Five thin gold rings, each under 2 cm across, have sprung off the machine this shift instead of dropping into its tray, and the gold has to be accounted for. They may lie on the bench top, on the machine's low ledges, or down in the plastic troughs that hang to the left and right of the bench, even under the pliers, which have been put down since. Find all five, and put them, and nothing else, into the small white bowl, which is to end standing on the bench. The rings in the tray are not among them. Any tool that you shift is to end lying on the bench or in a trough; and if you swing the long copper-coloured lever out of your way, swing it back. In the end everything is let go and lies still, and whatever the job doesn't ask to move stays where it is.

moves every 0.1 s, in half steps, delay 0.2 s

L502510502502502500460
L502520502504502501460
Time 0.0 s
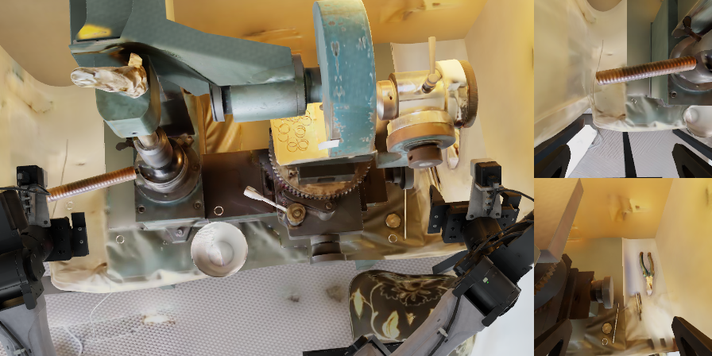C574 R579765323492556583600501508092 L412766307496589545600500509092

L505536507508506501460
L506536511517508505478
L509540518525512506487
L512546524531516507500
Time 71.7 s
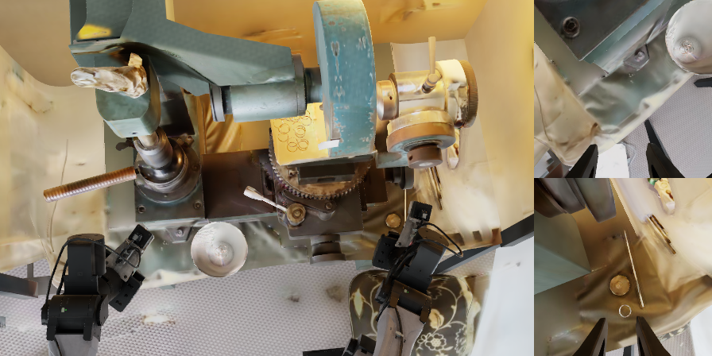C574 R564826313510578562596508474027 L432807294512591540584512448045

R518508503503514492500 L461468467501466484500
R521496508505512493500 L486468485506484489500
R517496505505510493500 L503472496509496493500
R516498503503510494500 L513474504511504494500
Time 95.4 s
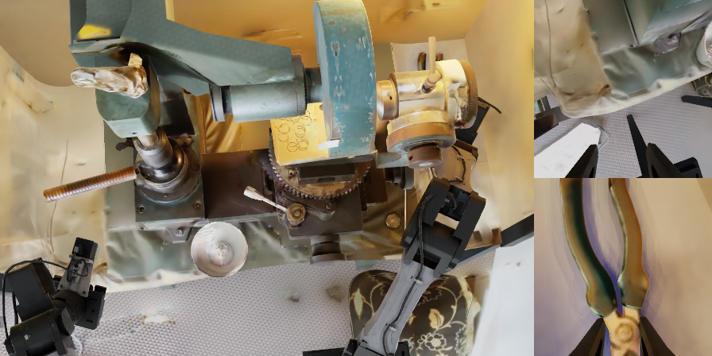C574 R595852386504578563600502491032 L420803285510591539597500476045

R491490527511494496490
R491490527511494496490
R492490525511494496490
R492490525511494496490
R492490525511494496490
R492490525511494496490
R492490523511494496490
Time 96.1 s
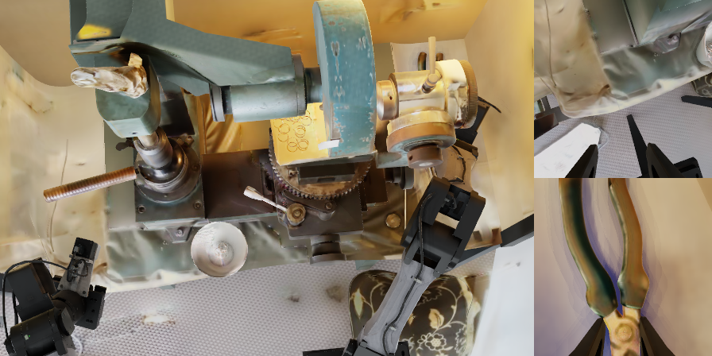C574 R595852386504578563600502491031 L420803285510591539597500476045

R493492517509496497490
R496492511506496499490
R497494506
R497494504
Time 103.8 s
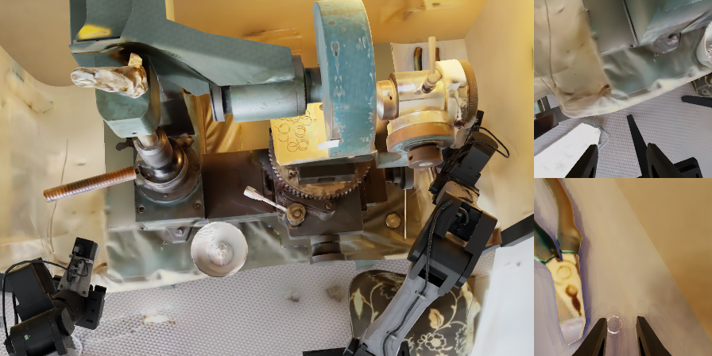C574 R605851372521567571596498472028 L420803285510591539597500476045

R492518501
R497504504
R498504502
R500504500
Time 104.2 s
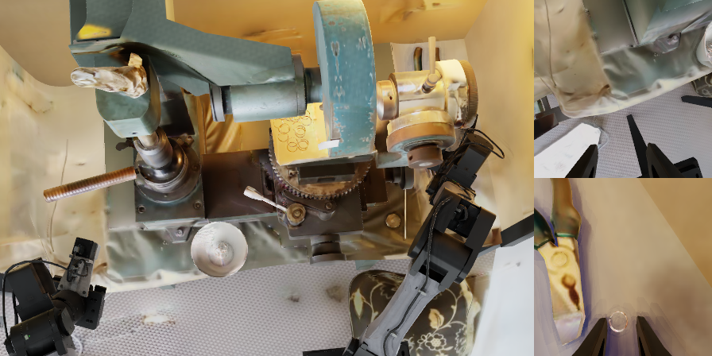C574 R604855372520569569596498474028 L420803285510591539597500476045

R498506498
R498504498
R498504498
R498506498
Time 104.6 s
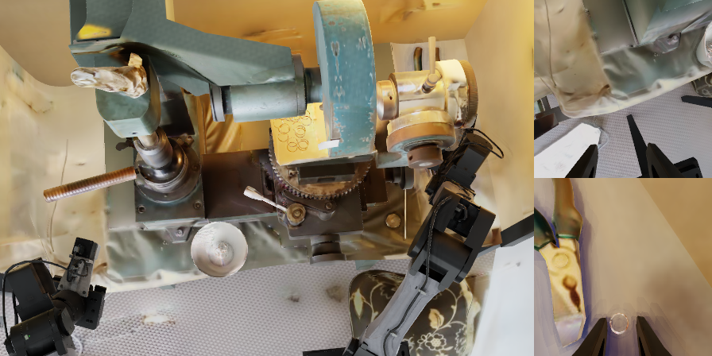C574 R604855372521569570597497474028 L420803285510591539597500476045

R498504498
R498504498
R498504498
R498508498
R496512497
R496512499
R496512497
R497512495495500503495
R497512493495500503495
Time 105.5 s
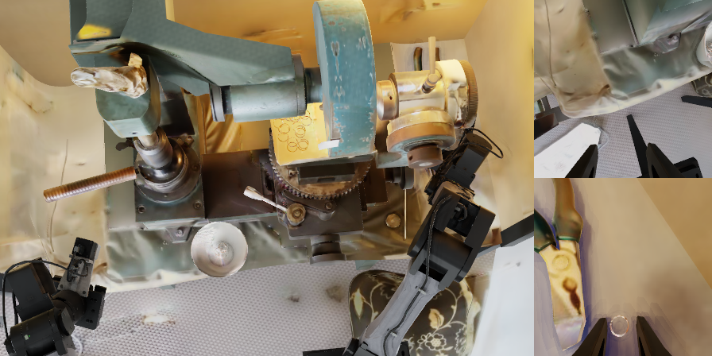C574 R604855372521568570597497474028 L420803285510591539597500476045

R497512493495500503494
R499512492495500503494
R499510492495500503494
R499510494495500503494
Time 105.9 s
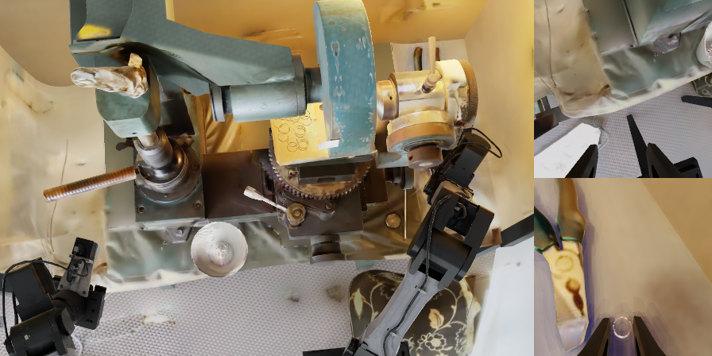C574 R603855373521568571597497475021 L420803285510591539597500476045

R499510494495500503494
R499510492495500503494
R498510489495500503495
R498510489
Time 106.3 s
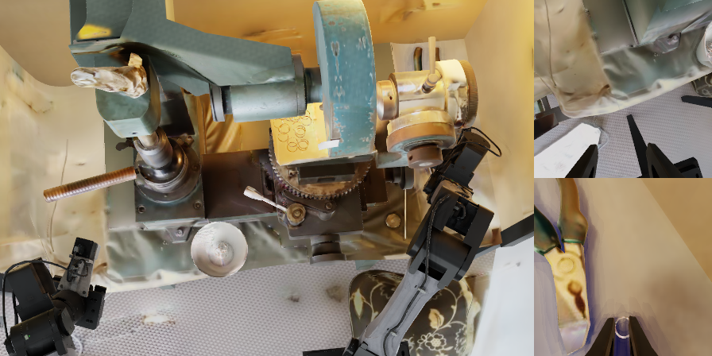C574 R603855373520568571597497475014 L420803285510591539597500476045

R499508492
R501506492
R501506492
R501506492
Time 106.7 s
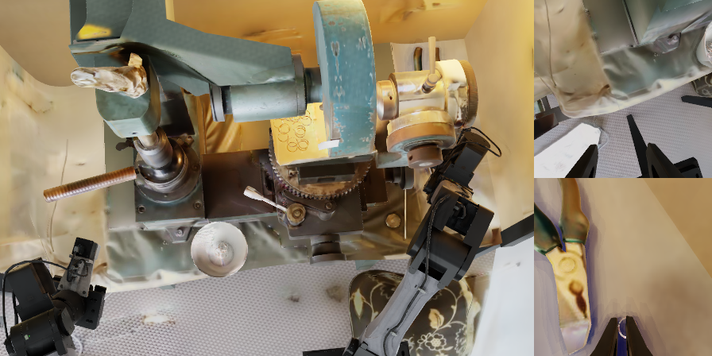C574 R603855373520568571597497476009 L420803285510591539597500476045

R501506492
R499506494
R499506492
R501506494
R501506494
R499506494
R499506494
R499506494
R499506494
R499506494
R499506494
R499506494
R499506494
R497508493
R497508493
R495508493
R493508493
R493508493498502500495
R493508493498502500495
R497508493
R499508494
R499508494
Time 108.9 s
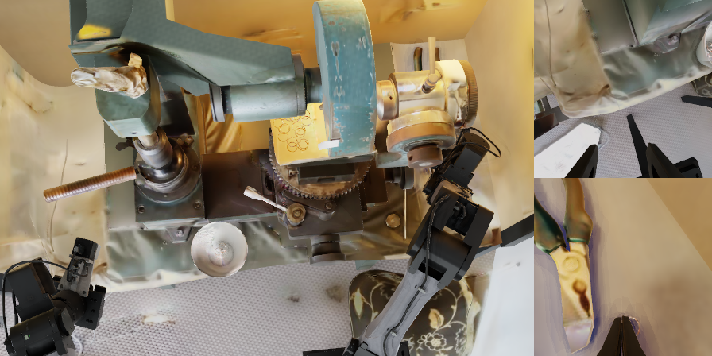C574 R602856374519567572597498476002 L420803285510591539597500476045

R499508494
R499508494
R499508494
R499508494
R499508494
R499508494
R499508494
R499508494
R499508494
R499508494
R499508494
R499508494
R499508494
R499508494
R501500496
R502492498498504498500
R503480496501504496500
R503470494503504494500
R506458491505504495500
R508446491509502493500
R510436500512502492500
R510426510516500491500
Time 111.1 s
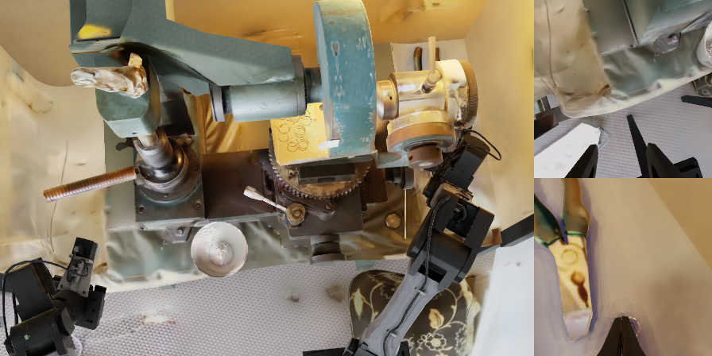C574 R602855371520568570597498475002 L420803285510591539597500476045

R508426522516498489500
R507428530518498489500
R506428536520496487500
R506428538520498487500
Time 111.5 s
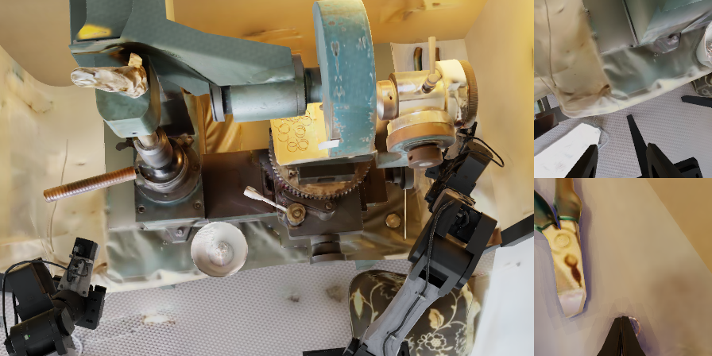C574 R603855367520570568596498474002 L420803285510591539597500476045

R506428538520498487500
R508428538520498487500
R506430538520496489500
R505432539520496489500
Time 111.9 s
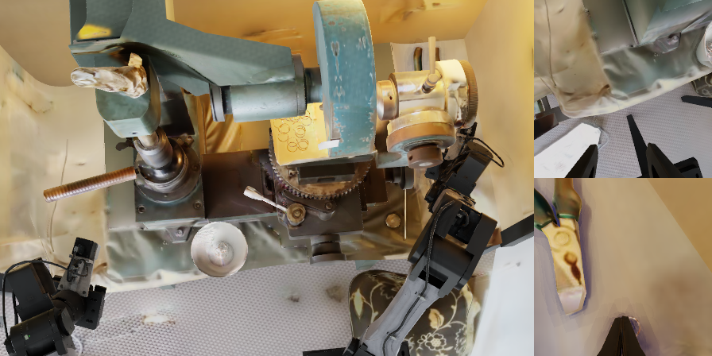C574 R603855366520571567596498473002 L420803285510591539597500476045

R507436540522496490500
R510444536520496489500
R507458532518498491500
R507468528514498492500
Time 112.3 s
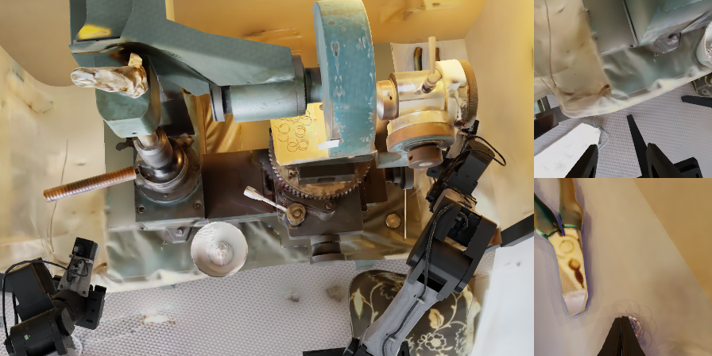C574 R603851367521570569596497473002 L420803285510591539597500476045

R506474523511498494500
R507480517509500495500
R508484514507500497500
R507488509
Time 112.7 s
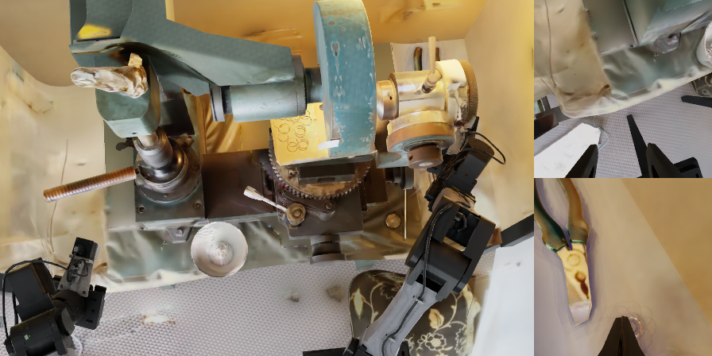C574 R603849369522566572596496474001 L420803285510591539597500476045

R503494505
hold
hold
hold
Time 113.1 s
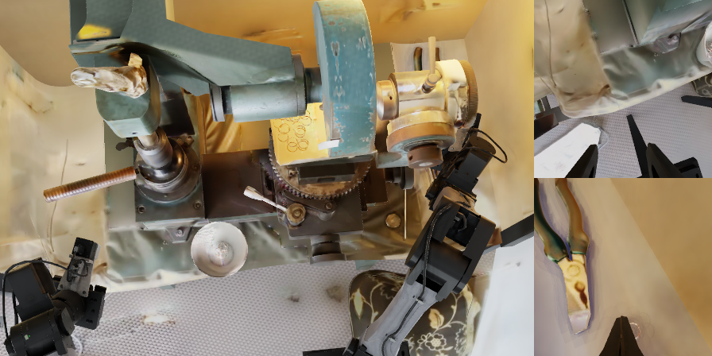C574 R604847371523564573596495474000 L420803285510591539597500476045

R504506490501504504514
R509510485505506509514
R510514479506510513521
R511522471508512515514
R506528466505512517507
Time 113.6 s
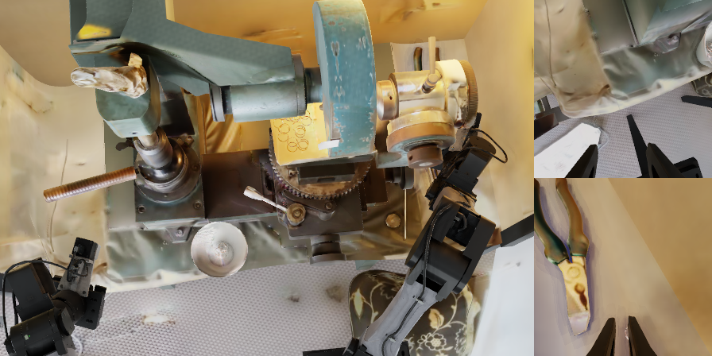C574 R605846371524563574596495473016 L420803285510591539597500476045

R501530468503510519500
R496526477503506517500
R493524481502502514500
R489526482500502512500
